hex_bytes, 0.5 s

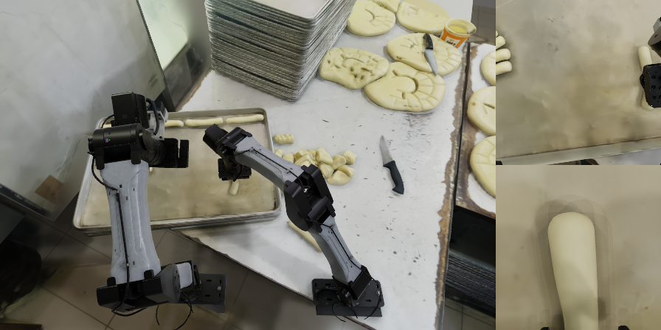R -51 815 449, -1 99 16, 100 -1 8, 43. L -213 576 378, 3 88 48, 100 -1 -3, 95. Camera 894, -1 86 52, 100 1 0

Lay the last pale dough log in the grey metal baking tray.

400BE35A87F288482E5D8800800800800800800000
